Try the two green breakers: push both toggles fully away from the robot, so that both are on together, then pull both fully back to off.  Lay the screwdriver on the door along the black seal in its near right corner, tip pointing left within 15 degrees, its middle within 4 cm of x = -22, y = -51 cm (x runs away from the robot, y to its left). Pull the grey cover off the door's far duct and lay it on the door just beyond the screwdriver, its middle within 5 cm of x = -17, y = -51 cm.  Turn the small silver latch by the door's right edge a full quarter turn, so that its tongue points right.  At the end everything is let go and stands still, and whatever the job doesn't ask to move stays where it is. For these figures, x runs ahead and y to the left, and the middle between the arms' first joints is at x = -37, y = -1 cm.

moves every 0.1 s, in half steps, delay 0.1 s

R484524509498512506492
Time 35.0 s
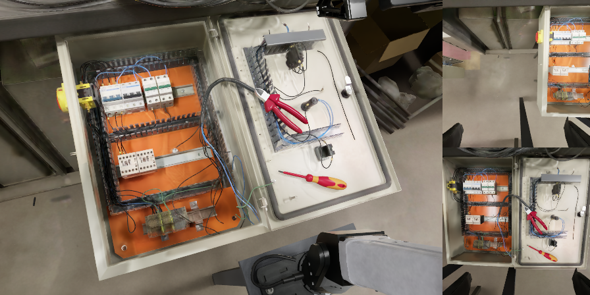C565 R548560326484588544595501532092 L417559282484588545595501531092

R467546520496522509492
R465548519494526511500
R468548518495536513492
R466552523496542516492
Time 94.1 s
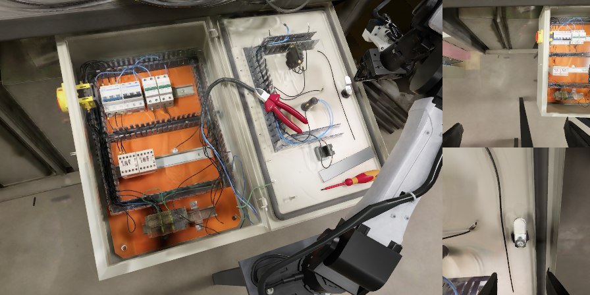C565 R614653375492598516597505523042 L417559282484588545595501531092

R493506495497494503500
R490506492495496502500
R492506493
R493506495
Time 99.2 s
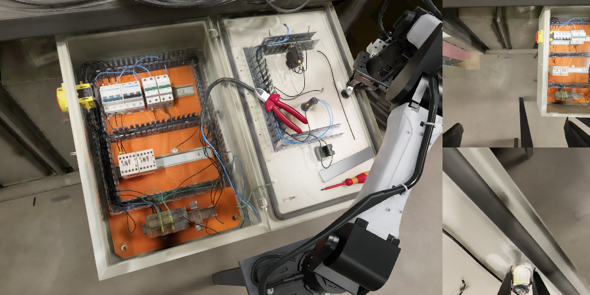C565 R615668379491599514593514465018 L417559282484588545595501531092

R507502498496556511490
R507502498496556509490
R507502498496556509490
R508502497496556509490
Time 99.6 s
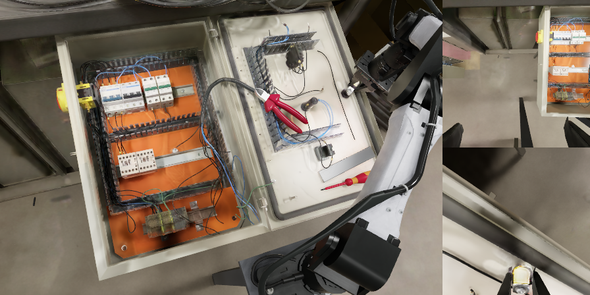C565 R616668379490599514579516441018 L417559282484588545595501531092

R506502496496556509490
R506502496496556509490
R507504494495556509490
R505504493495556509490
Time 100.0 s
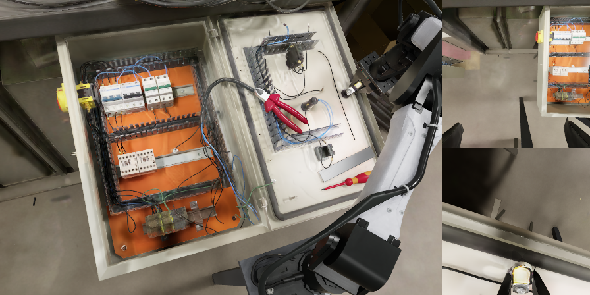C565 R616668378489598514559517421018 L417559282484588545595501531092

R505504493495556507490
R505504493495556507490
R505504491495556507490
R504504491495556507490
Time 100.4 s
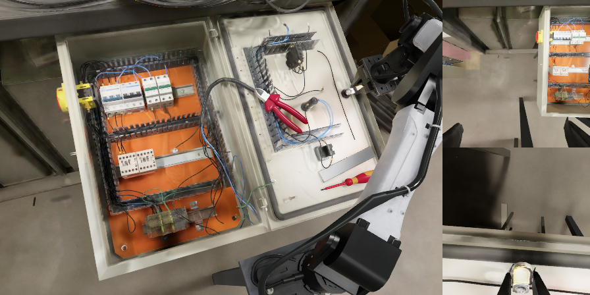C565 R617668377489598514535517408018 L417559282484588545595501531092

R505504493497542503490
R504502495497526501490
R504502495497522501490
R501504496497522501490
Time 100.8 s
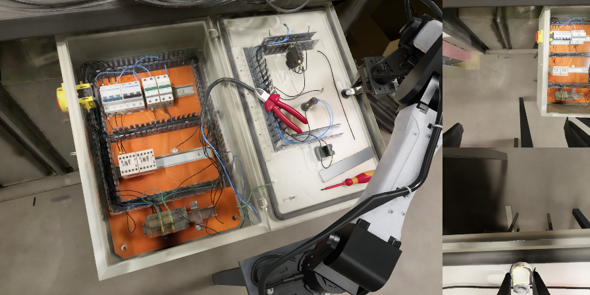C565 R617668376489598515524517404018 L417559282484588545595501531092

R501502496497522501490
R504502495497520501490
R504502495497520501490
R503502497497520501490
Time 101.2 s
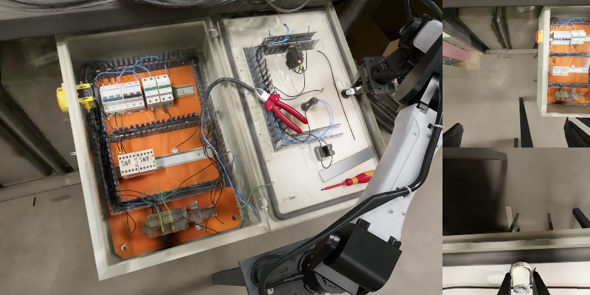C565 R617668376489598515523517404018 L417559282484588545595501531092

R503502497498510499516
R503502499499500497516
R503496497499496497519
R511492487495496492508
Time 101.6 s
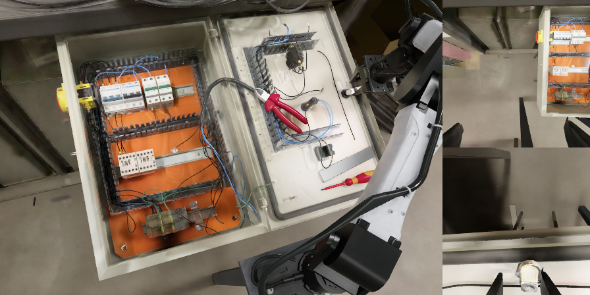C565 R616668378487598517520520404034 L417559282484588545595501531092

R519464479495496492500
R525438473493498489500
R532398467493498489500
R540358474497496484500
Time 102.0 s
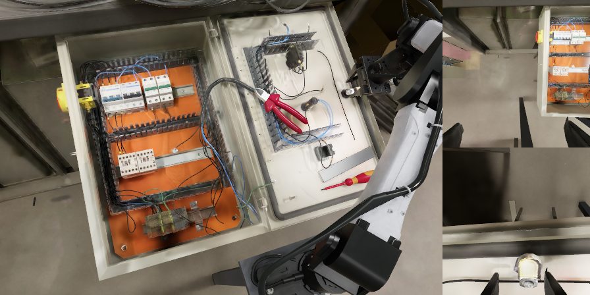C565 R613667376483597515520518404039 L417559282484588545595501531092

R549336482504496482500
R554338482505498481500
R553384484505498481500
R551424489503498480500
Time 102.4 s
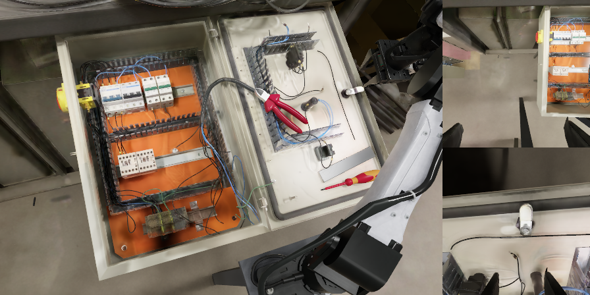C565 R613650374483597514521518404039 L417559282484588545595501531092

R544450486500498483500
R542458486500498483500
R541458488500498483500
R540460485499498485500
